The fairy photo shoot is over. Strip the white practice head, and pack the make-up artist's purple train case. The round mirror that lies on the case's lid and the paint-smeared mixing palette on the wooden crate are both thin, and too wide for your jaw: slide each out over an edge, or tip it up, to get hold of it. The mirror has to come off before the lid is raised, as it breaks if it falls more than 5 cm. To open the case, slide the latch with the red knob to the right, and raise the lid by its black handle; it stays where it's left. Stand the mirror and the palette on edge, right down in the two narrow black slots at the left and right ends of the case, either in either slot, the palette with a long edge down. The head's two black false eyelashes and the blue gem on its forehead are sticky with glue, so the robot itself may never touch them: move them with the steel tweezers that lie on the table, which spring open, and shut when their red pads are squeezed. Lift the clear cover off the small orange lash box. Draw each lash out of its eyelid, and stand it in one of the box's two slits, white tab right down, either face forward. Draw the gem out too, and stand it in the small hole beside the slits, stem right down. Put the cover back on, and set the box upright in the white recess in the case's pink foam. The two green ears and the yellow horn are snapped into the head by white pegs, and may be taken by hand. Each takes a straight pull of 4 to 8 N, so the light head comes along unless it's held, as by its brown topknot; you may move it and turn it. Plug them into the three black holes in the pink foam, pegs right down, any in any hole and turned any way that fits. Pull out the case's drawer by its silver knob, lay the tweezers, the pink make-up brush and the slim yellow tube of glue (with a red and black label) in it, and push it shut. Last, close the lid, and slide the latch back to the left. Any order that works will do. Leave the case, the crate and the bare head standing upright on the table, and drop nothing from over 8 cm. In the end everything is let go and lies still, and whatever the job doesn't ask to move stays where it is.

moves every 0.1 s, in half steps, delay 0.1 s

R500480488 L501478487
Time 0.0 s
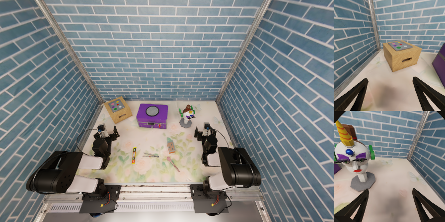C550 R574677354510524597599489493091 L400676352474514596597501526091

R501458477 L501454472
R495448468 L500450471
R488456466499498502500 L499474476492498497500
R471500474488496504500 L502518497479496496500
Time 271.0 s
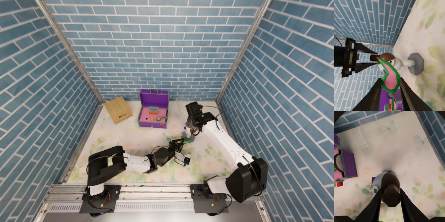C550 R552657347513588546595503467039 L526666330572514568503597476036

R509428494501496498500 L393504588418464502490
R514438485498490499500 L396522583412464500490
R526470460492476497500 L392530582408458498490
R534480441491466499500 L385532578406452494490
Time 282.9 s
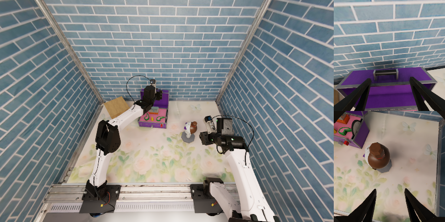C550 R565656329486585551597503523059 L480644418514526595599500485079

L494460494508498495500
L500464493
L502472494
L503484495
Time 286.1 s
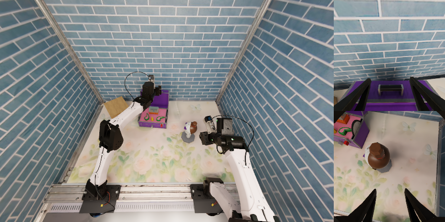C550 R565657329486585551597503523059 L479640423512522597599497488079

L503496499
L501490498
L500492500
L500496500
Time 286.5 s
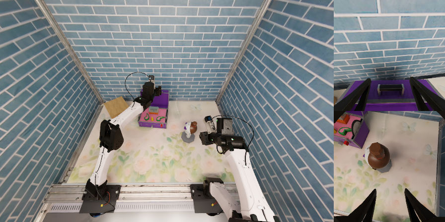C550 R565657329486585551597503523059 L479640423513522597599498487079

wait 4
L499504502
L500510504
L500518504497500501500
L501524506
L503530507
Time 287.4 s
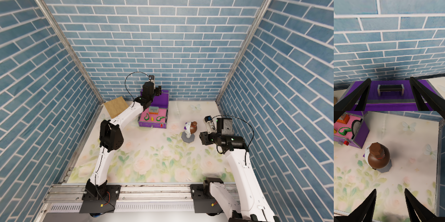C550 R565657329486585551597503523059 L479640424513522597599498487079

L502532508496500502500
L502532508
L500532507496500502500
L501526506
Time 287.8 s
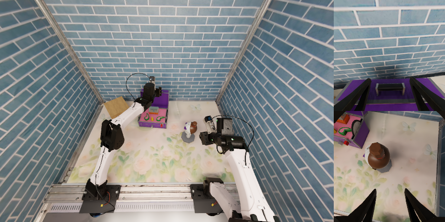C550 R565657329486585551597503523059 L479644424513524596599499487079

L500518504
L500514504
L500512504
L498512503
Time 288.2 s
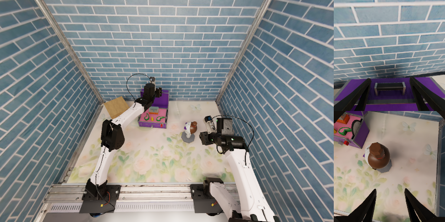C550 R565657329486585551597503523059 L479644424513525596599499487079

L498510503
L499506502
L499504502500500500472
L500506500500500500472
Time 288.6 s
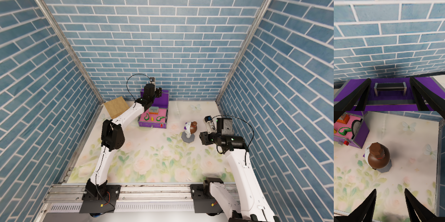C550 R565657329486585551597503523059 L479645425513525596599499487073

L500508500497500501484
L500508500497500501495
L500506500497500501495
L500508500497500501495
L500506500497500501505
L500506500
L500506500
L500506500
L500506500
L500506500
L500506500
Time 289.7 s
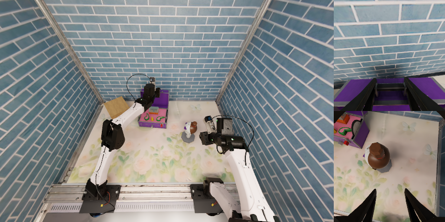C550 R565657329486585551597503523059 L479645425512524596599499487056

L500506500
L500506500
L500506500
L501506498
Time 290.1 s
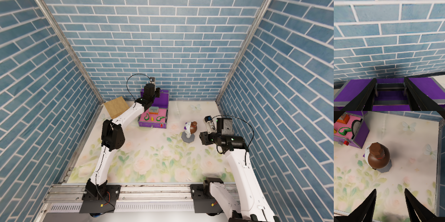C550 R565657329486585551597503523059 L479645425512525596599499487056

L501506498
L501506498
L501496477
L499488454
L497484431
L493478415
L489484410
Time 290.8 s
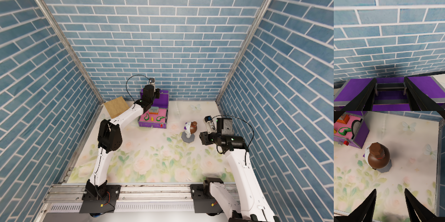C550 R565657329486585551597503523059 L479644420514523596599499486056

L489488407
L489496407
L488502409
L489510410
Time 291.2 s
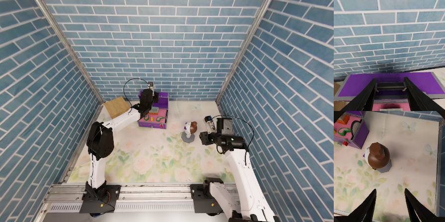C550 R565657329486585551597503523059 L477643407514523596599499486056

L489516410
L490524412
L490530412496496500500
L492538416496496500500
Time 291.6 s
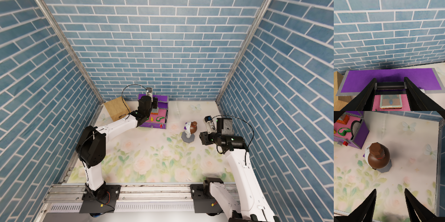C550 R565657329486585551597503523059 L476645397514523596599499486056

L492546416494496498500
L492554421494496498500
L492562424494496498500
L495572427494496498500
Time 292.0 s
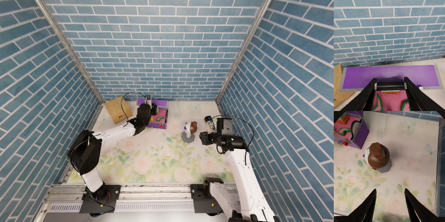C550 R565657329486585551597503523059 L475651385514522597599499486056

L494578432493496500500
L495588437493496500500
L495594442491498499500
L493602448490498501500
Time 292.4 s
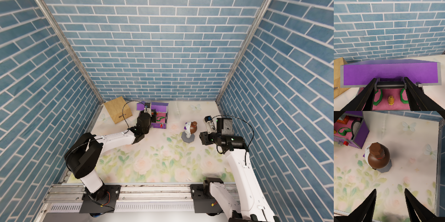C550 R565657329486585551597503523059 L474658378513520597599499487056

L493606452488498500500
L496586466488498500500
L496588473488498500500
L498582477488500500500
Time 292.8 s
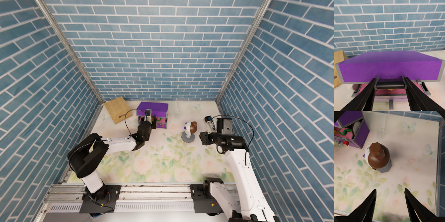C550 R565657329486585551597503523059 L474667372512520597599499488056

L496584476490502501500
L496570481490502501500
L495556485491502499500
L498542489493502500500
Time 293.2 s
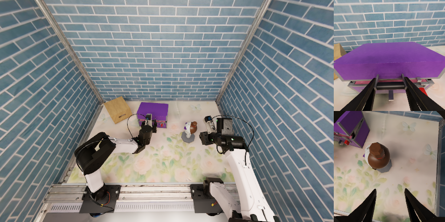C550 R565657329486585551597503523059 L474677370512523597599500488056

L498538489
L498538489
L498538489
L498536489
